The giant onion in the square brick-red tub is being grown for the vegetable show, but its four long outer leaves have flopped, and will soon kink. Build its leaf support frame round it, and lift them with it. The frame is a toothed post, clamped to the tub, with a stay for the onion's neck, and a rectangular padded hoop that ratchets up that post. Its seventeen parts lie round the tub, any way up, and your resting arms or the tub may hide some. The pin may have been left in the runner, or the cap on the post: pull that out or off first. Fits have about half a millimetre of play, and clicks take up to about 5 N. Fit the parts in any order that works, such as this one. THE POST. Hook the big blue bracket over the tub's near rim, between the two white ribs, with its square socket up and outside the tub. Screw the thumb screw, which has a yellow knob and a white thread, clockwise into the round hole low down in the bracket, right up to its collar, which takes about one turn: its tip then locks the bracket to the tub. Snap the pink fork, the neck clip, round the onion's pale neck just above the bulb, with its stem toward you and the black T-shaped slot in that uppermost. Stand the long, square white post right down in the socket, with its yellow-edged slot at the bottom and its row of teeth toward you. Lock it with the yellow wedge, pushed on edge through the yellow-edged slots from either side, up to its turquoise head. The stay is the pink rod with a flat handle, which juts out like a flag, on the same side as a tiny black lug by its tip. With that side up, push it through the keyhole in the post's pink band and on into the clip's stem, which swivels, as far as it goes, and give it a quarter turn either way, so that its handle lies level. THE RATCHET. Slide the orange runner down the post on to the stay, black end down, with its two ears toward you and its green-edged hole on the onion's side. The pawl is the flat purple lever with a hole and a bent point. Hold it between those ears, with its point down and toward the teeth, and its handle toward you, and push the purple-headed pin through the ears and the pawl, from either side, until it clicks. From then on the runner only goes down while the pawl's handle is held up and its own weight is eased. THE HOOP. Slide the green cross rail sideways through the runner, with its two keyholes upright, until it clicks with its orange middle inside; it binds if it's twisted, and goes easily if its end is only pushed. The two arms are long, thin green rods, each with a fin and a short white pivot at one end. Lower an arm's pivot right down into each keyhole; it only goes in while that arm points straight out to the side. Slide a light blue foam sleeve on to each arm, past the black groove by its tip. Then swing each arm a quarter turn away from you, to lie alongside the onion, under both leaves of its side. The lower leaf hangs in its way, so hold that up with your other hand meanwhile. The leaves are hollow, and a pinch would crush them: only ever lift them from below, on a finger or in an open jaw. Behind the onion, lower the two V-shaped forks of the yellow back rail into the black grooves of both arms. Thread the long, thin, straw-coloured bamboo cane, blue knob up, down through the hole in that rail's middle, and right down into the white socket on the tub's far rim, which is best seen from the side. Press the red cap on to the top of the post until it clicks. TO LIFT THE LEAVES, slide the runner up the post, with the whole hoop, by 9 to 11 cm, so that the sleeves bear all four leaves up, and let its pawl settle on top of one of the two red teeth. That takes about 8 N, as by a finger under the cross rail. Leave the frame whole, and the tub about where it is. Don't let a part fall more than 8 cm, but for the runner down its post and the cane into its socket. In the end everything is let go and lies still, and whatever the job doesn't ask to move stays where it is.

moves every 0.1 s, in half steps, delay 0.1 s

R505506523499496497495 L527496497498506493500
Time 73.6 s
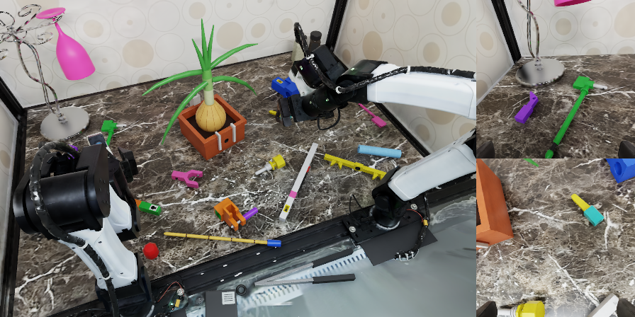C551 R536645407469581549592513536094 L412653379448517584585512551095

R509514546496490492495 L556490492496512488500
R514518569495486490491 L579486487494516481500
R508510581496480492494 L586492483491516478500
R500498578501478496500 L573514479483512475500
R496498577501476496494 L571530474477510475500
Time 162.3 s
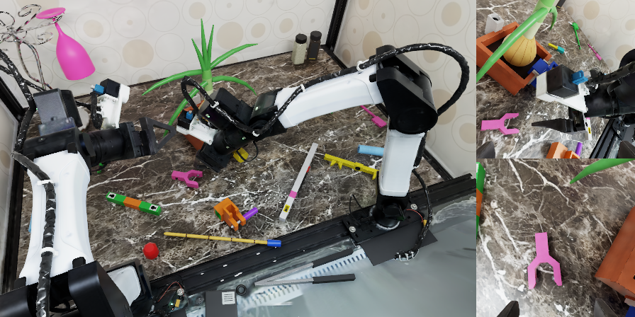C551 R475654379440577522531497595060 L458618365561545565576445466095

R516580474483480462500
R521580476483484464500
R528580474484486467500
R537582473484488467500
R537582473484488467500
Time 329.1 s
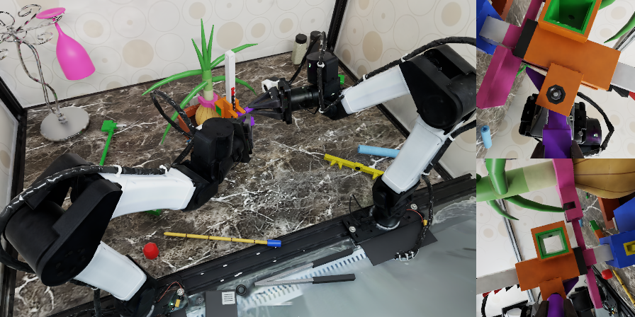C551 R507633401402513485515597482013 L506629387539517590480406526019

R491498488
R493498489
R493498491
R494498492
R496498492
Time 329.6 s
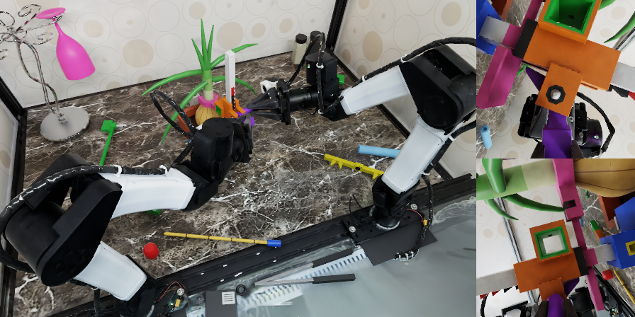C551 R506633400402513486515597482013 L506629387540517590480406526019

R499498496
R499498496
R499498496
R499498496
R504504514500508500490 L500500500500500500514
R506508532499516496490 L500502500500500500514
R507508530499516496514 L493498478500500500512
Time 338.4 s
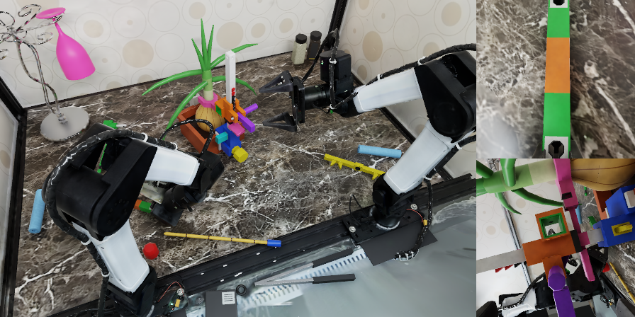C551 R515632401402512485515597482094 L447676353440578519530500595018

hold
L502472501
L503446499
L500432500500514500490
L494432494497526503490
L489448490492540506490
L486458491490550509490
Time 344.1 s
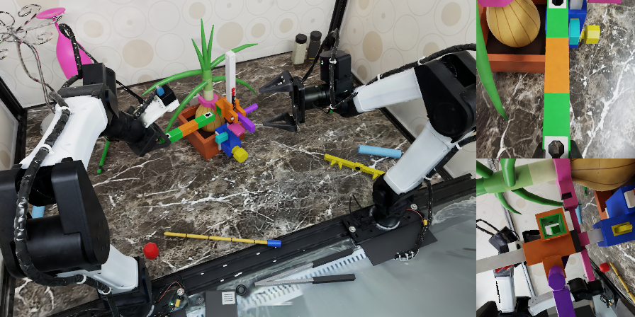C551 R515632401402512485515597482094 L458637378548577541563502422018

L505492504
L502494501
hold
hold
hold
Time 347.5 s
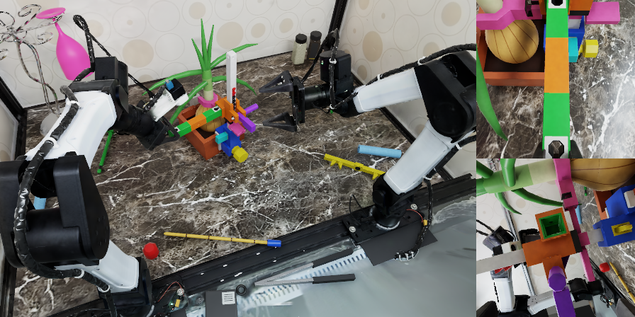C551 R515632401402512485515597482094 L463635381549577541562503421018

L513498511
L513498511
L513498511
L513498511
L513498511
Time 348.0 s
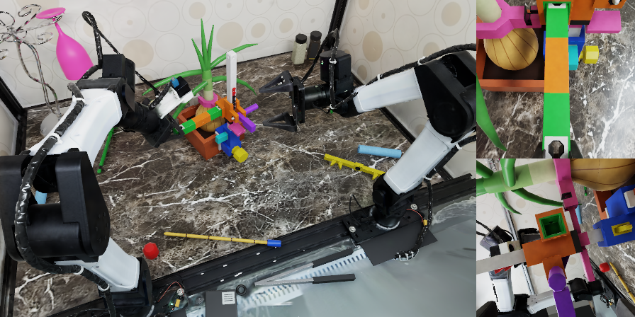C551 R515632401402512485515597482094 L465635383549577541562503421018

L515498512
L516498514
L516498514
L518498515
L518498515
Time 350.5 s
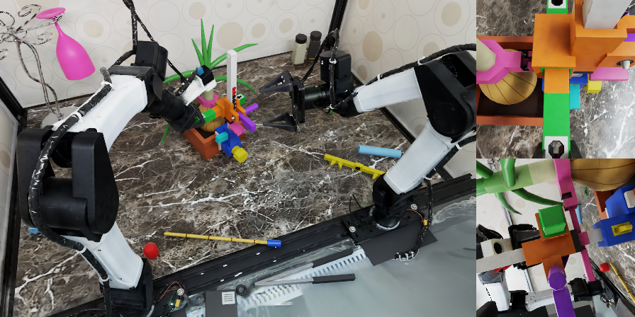C551 R515632401402512485515597482094 L477635393548578540562502422018

L518498515505502498490
L515498512505502498490
L511498510
L510498508
L510498508
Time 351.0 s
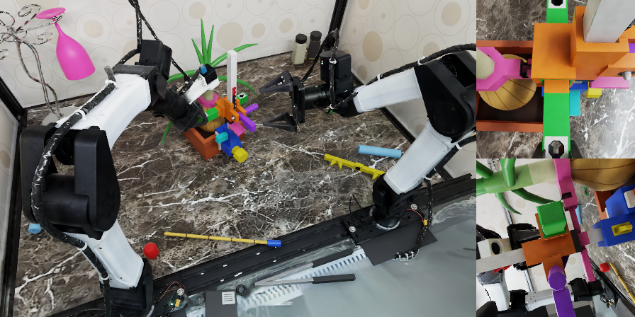C551 R515632401402512485515597482094 L478635394548578541562503422018

L508498507
L508498507
L508498507
L506498506
L504498506
L505498504
L505498504
L505498504
L505498504
L503498503
L510490508506502496490
L517482512511504493490
L525474519516508491490
L532466524519510488490
L535466527518510489490
L537466528518510489490
L538464530518510489490
L540464531518510489490
L538464530518510489490
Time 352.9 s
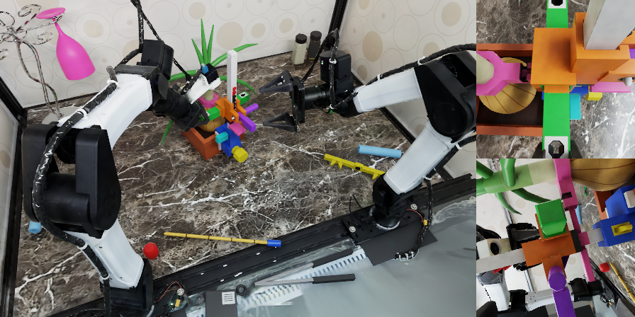C551 R515632401402512485515597482094 L480635395549577541561503421018

L532464524516508491490
L519470517511506493490
L514476515508504494490
L509480512508502496490
L507480511507502498490
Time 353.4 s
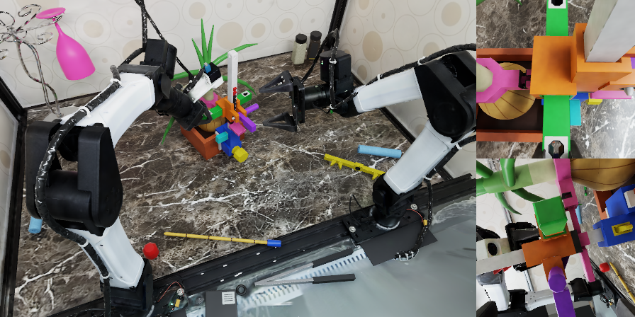C551 R515632401402512485515597482094 L480635395549577541562503421018

L504484508504500499490
L501488504502500501490
L496492501499498502490
L492496499
L491498497497498503490
L491498497
L491498497
L491498497
L491498497
L491498497
L492498497
L492498497
L492498497
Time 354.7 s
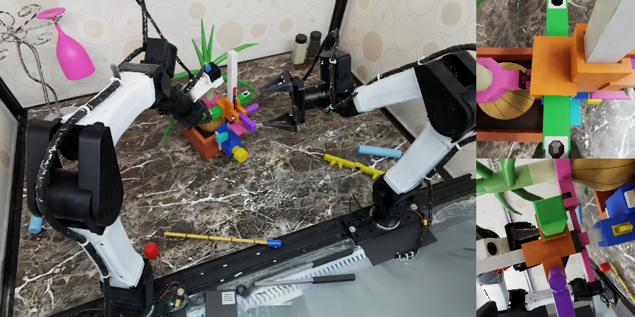C551 R515632401402512485515597482094 L480635395549577541562502421018

L492498497
L494498498
L494498498
L497500497
hold
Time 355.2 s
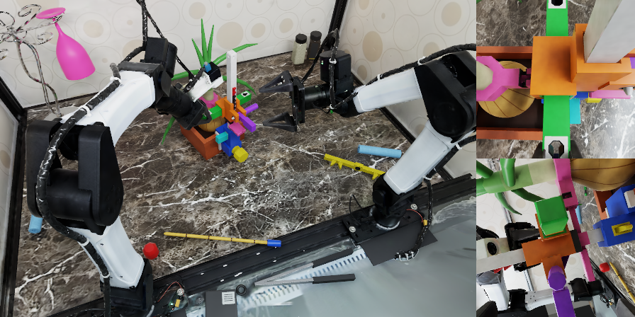C551 R515632400402513485515597482094 L480635395548578540562502421018

hold
R505488493508502496500 L501510492496500501490
R506478487515502493500 L503522484491502501490
R511460481528506486500 L503520486491502501514
R514444479539508486500 L500520487491500501514
R517440476545510482500 L486500478491500501512
R519448471546510478500 L472478471493498502500
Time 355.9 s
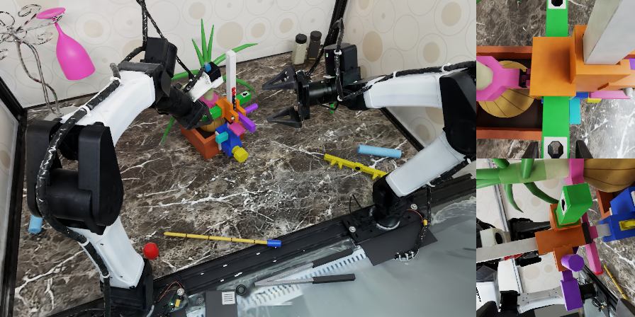C551 R518623397402521493521598500094 L480635395548578540562502421030

R519454469543510475500 L452466462493496502500
R521456471543510473500 L433456455495494502500
R515474480531508479500 L449470459495496502500
R517476483530508481500 L447488456491496501500
R517476481531510479500 L441504456489494500500
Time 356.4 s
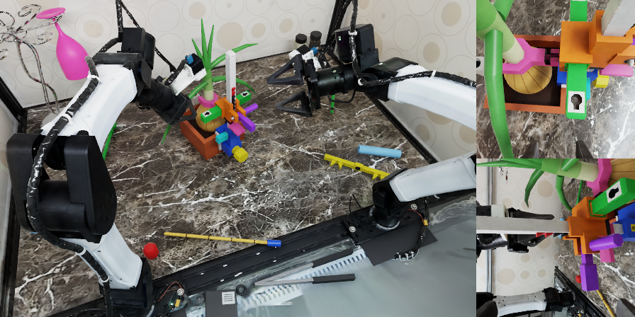C551 R521616392406533504533592520094 L469628392544579544566505425030

R515470482529508483500 L444510459487492500500
R517450481537508485500 L436508459489490500500
R522448480540510482500 L437512455489492500500
R523442476545512480500 L428518452487490500500
R526438475548512479500 L422522450484488499500
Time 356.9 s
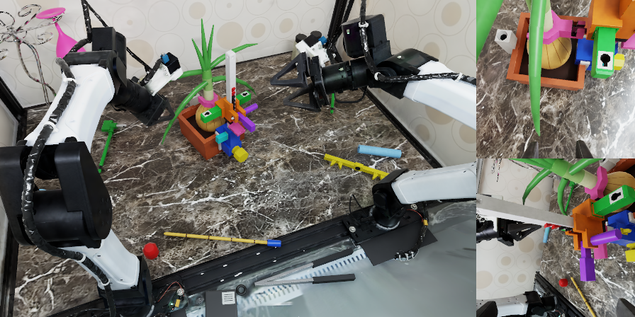C551 R522608388409540514542583536094 L454626389537580547573506432030

R528446480543514479500 L426530451482488498505
R528458486539514480500 L428534456480486495505
R526466492534514480500 L433536462480486495500
R525468494531514483500 L435544475479484495500
R523464493531514485500 L434552488477482494500
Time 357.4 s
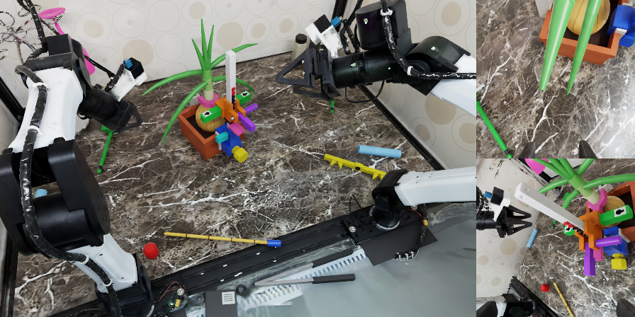C551 R525599383415545527552568552094 L436628385529583548582505442035

R523464495527512488500 L440554496479482495500
R522464497524512491500 L440558507479478495500
R521468501523512493500 L442558516480474497500
R518470498521510495500 L445556523482472498500
R515474501516508497500 L446562532481468500500
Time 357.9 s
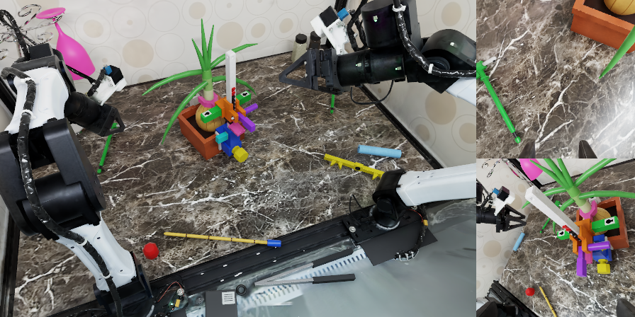C551 R527596381419547535558557558094 L424637389524587544588499453035

R513476505511506500500 L449566537481466500500
R511480504508504501500 L448568545483464500500
R510480501506502502500 L462556531485472499500
R508480501506502502500 L462556531485470499500
R506478500507502505500 L460558537485468501500
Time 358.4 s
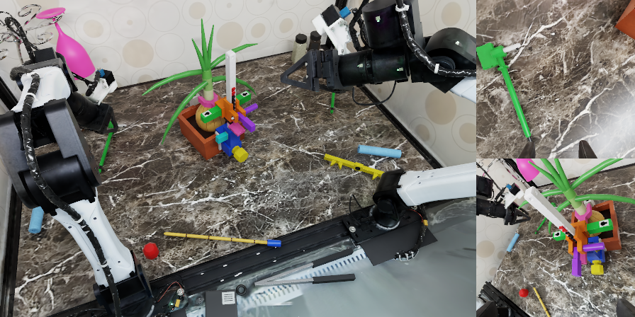C551 R528595381420547538560554559094 L416646397516590541595498469035

R506482502505502504500 L452566547485464501500
R504488501 L464562530485470499500
R500492500 L469558523487472500500
R500496500 L472550520489474500500
L470548526489474500500
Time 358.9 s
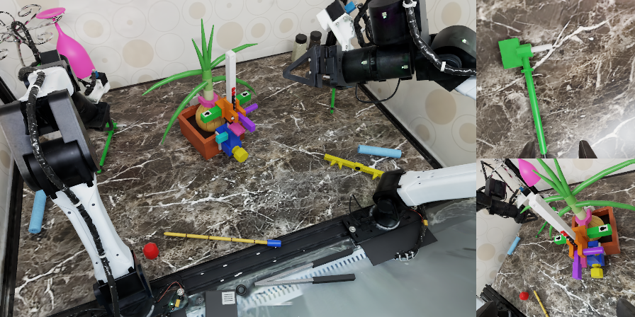C551 R529593381420545540560554559094 L408653406507592540599499485035

L476550521489476500500
L486546510488482498500
L490540505488484498500
L492536504490488499500
L494538504490488499500
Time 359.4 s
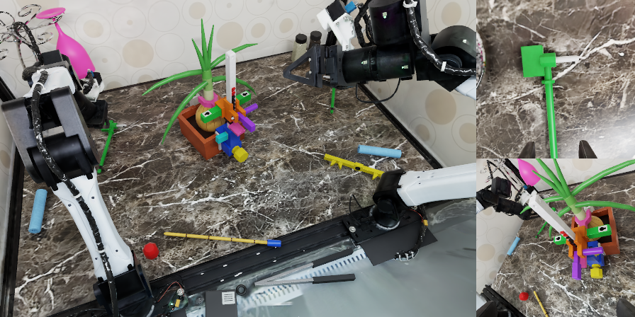C551 R529593381420545540560554559094 L403657411502592539600500495035

L497540501490488499500
L497542501488490498500
L495540502490490499500
L496536501490490499500
L500534494491492497500
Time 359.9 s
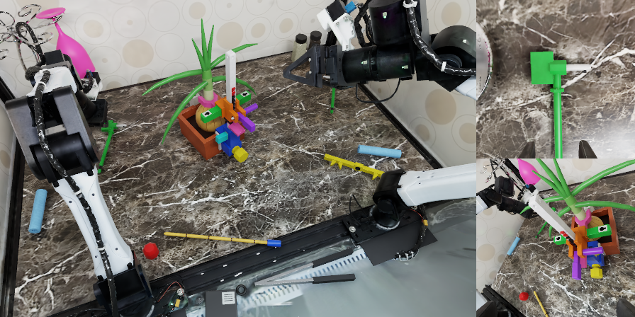C551 R529593381420545540560554559094 L401659413499592538600501499035

L503532492491494497500
L505530491491496497500
L505530491491496497500
L505530491491496497500
L505530491491496497500
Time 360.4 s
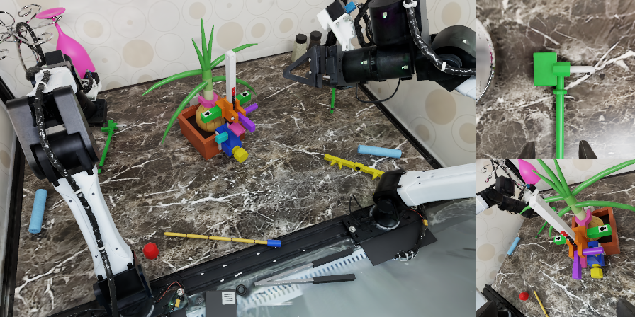C551 R529593381420545540560554559094 L401660413499593538600501501035

L505526491491498497500
L505518491492498497500
L505508493
L505502493
L502500494
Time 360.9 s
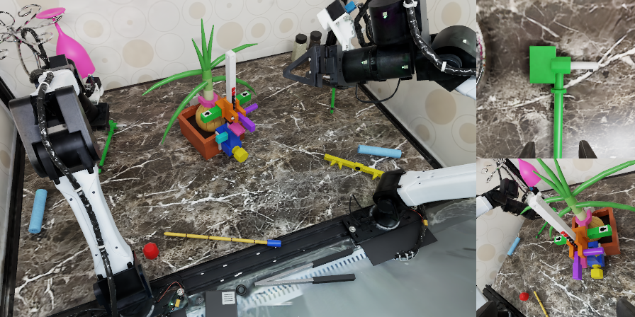C551 R529593381420545540560554560094 L401663412499594535600500502035

L501500496
hold
hold
hold
hold
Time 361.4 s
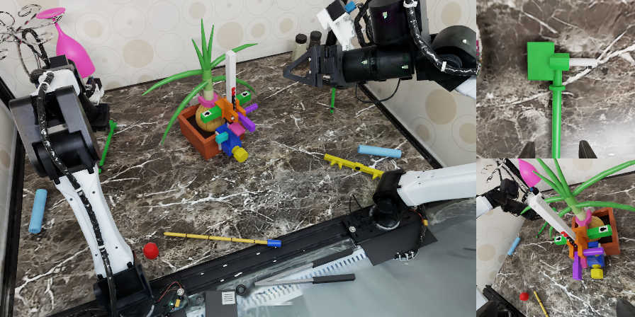C551 R529593381420545540560554560094 L402663412500594534600500502035

hold
L499518508
L499536515502502501500
L499536515
L500544517
L501544515
L501544515
L500544511
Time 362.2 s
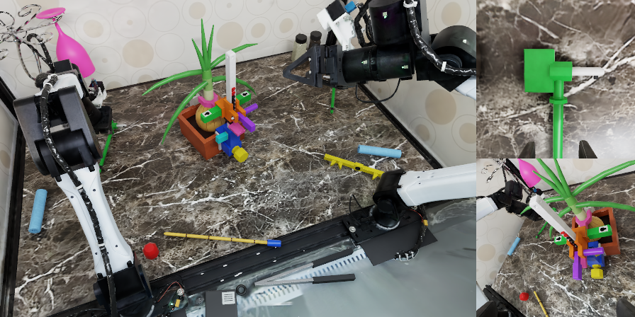C551 R529593381420545540560554560094 L401669415500594534600500501035

L501542509
L502536507
L502530505
L503530503
L503532503
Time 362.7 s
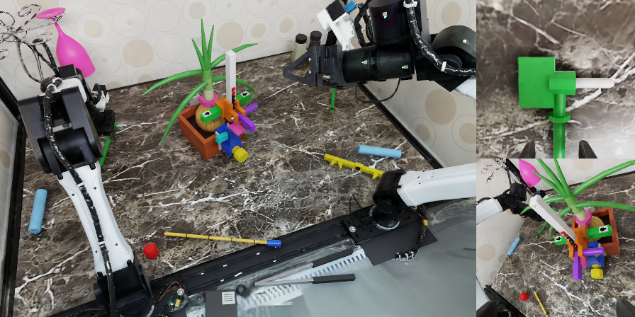C551 R529593381420545540560554560094 L401673417500594535600500501035

L503534503
L502532501
L503526499
L503520497
L503518497500500500484
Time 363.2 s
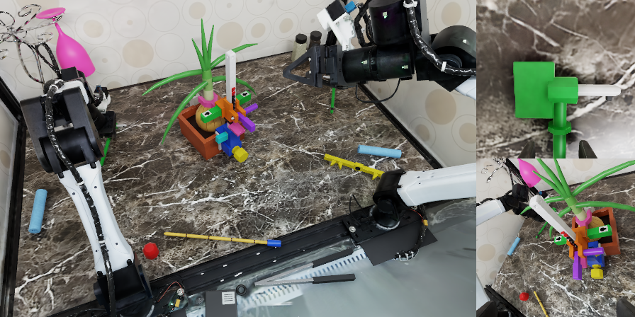C551 R529593381420545540560554560094 L401675417500594535600500501035

L504518495500500500484
L503514497500500500491
L500506500
hold
hold
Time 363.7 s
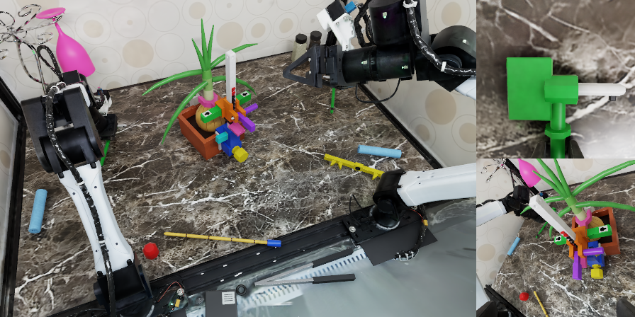C551 R529593381420545540560554560094 L401677417499594535600500501019

L501502498498500499481
L501500498498500499481
L501500498498500499492
L501500498498500499492
L501500498498500499492
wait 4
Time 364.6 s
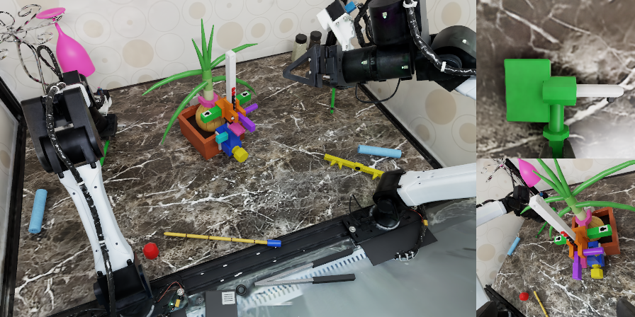C551 R529593381420545540560554560094 L401677417499594535600500501009

L501476498
L501452498
L509424499504504506492
L517402500510506514492
L532376494518512527492
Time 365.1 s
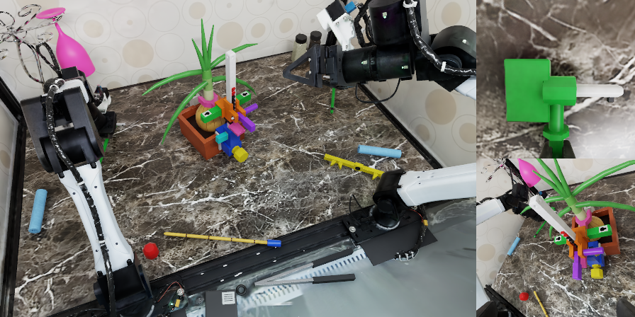C551 R529593381420545540560554560094 L403674416500595531600500501009

L542344496525516536492
L544328496531520545492
L537328502535522550492
L532340499533520550492
L531350496531518551492
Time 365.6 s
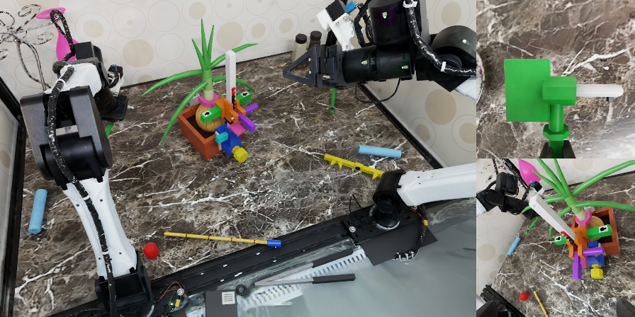C551 R529593381420545540560554560094 L415650414485589543597522489009

L527356497532518549492
L525362496530516547492
L520366496529514544492
L518368498530512542492
L518370496530514540492
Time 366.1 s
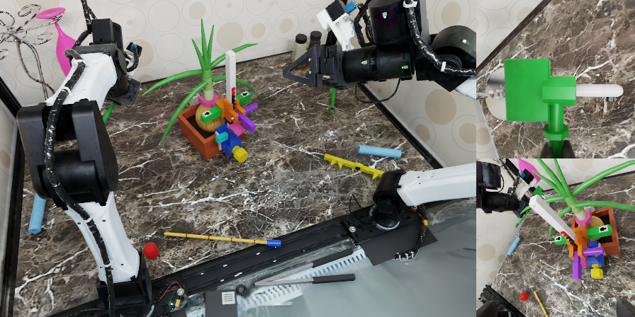C551 R529593381420545540560554560094 L423630413471578555586546480009

L522364493530514540492
L527356490534514543492
L534352488535516546492
L539358484538516549492
L541368478540516550492
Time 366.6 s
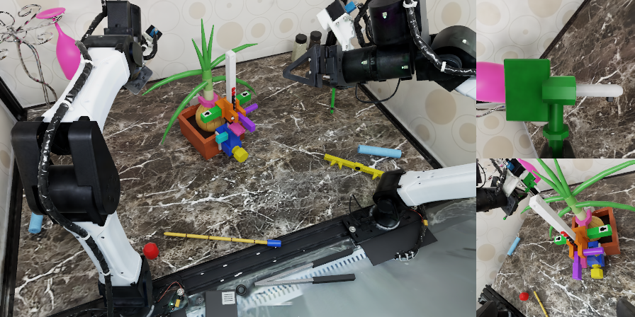C551 R529593381420545540560554560094 L434610411462561570567570476009

L544390471538516549492
L545404469539514547492
L545420469539514545492
L545432469542512542492
L538440469542510538492
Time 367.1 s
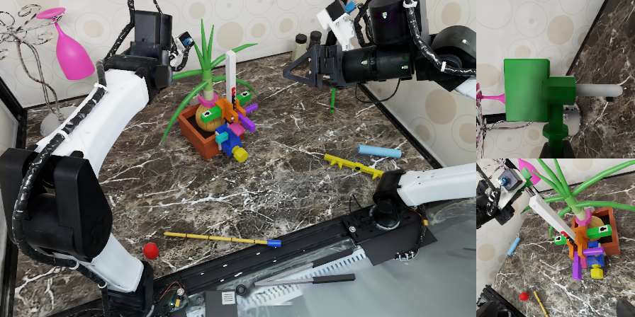C551 R529593381420545540560554560094 L446606405460544580544586474009

L536444470542508532492
L534450469539508526492
L544462465532512524492
L556478460526518524492
L561498460521518526492
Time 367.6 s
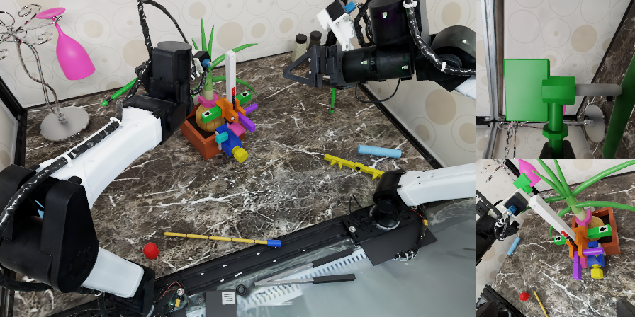C551 R529593381420545540560554560094 L455606400459524588525596486009

L547500461525512526492
L544486458534508524492
L526460467538504513492
L522452467539504509492
L519452469540502507492
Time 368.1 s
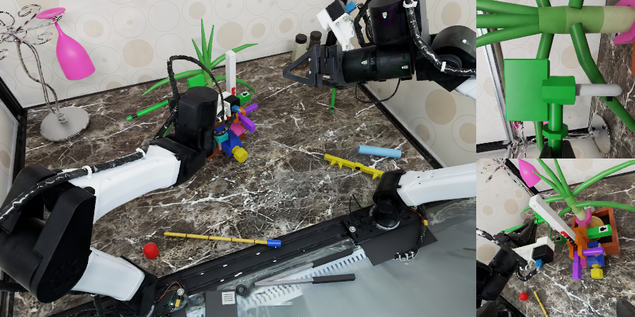C551 R529593381420545540560554560094 L467616394467514593504599486009

L514460471534502506492
L515470476528502504492
L507474481527500501492
L505480480523500500492
L500478483520498498492
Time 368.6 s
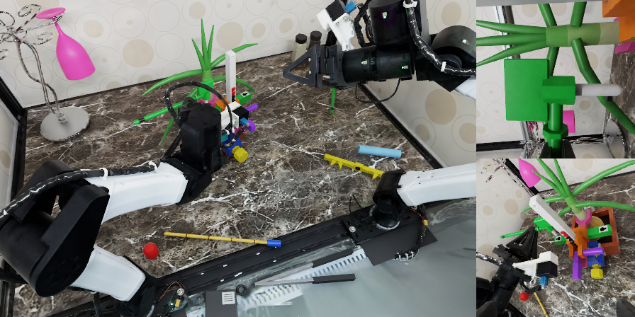C551 R529593381420545540560554560094 L472619391470504595494600494009

L494476487519498494492
L491476488520498492492
L491486490515498493492
L491492490515498493492
L493490491513498492492
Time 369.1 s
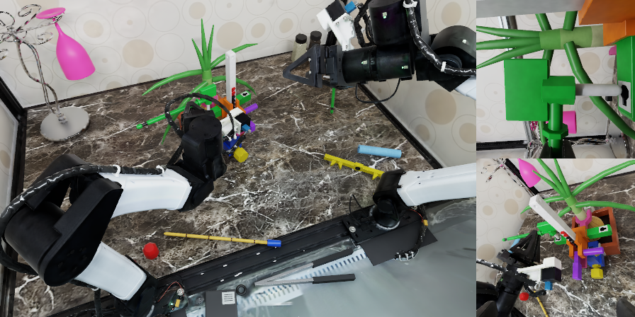C551 R529593381420545540560554560094 L472620390470501595494600497009

L491490490513498492492
L493484491513498492492
L493484491513500494492
L493482491511500493492
L493482489510500495492
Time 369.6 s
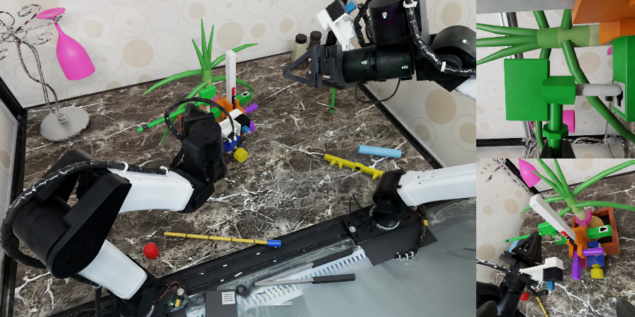C551 R529593381420545540560554560094 L472621390469500595495600499009

L494482492510500495492
L494482492510500495492
L494482492508500494492
L496482494508500494492
L498484495506500496492
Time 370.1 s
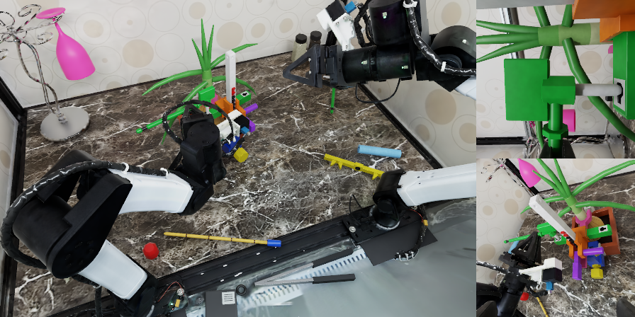C551 R529593381420545540560554560094 L471621390469498595495600501009

L498484495506500496492
L499488497
L498494499
hold
hold
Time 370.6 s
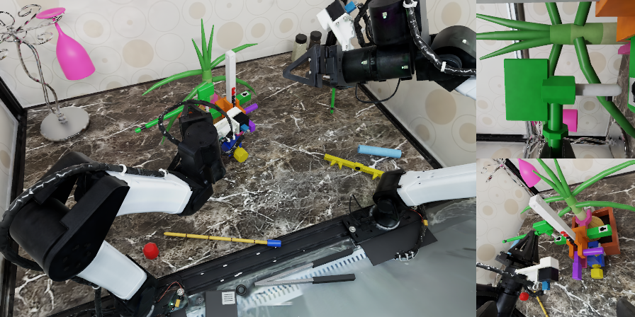C551 R529593381420545540560554560094 L471619389469496595497600503009

hold
L496504501504500501492
L494504500508498503492
L496510501508498503492
L499518504
L501516504
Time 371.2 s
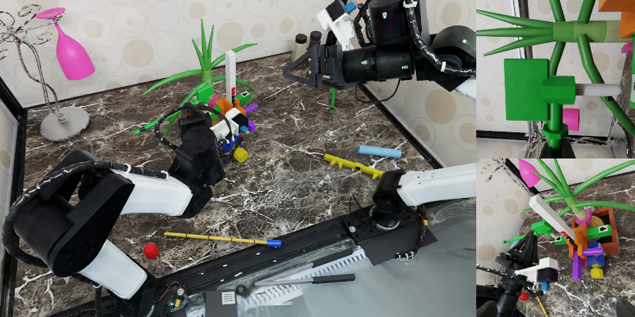C551 R529593381420545540560554560094 L471620389469492595497600507009

L499510504
L501508504
L501510504
L501512504
L500514506
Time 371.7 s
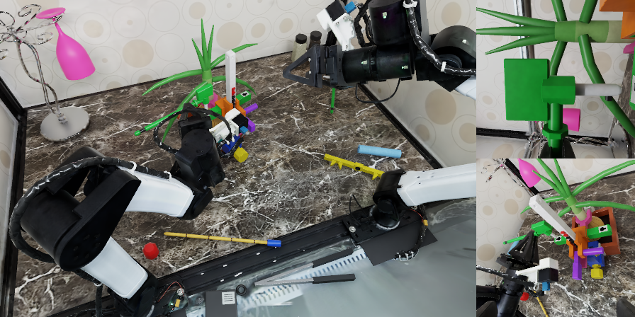C551 R529593381420545540560554560094 L471619389469491595497600509009

L501514504
L501508503
hold
hold
hold
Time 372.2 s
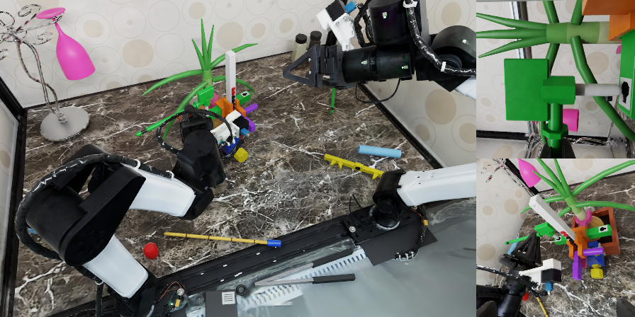C551 R529593381420545540560554560095 L471621389469492595496600507009

L497502501494500498492
L497504501487500495492
L497508501489500496492
L497504501494500494492
L499508504
L501512504
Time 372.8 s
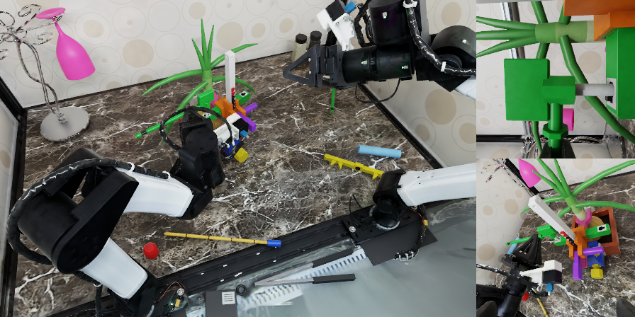C551 R529593381420545540560554560095 L471623389469497595496600502009

L499510504
L499514504
L499514502
L497514501
L497516501
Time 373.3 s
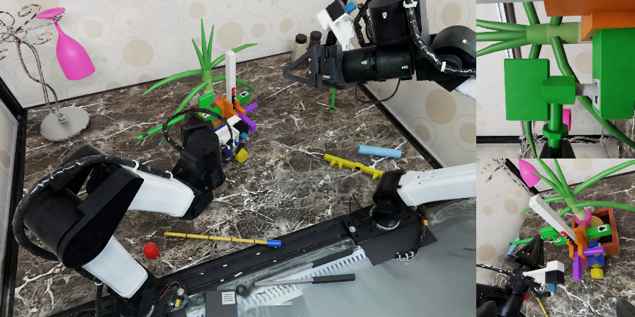C551 R529593381420545540560554560095 L471626389469498595496600500009

L497514501
L497512501502500494492
L499514502
L497510501
L497506501504500495492
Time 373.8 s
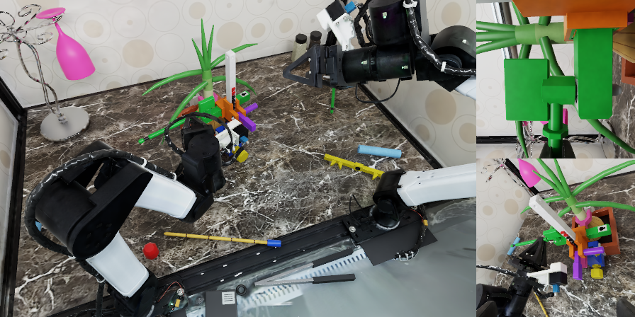C551 R529593381420545540560554560095 L471629389469498595496600500009

L498504499
hold
hold
hold
hold
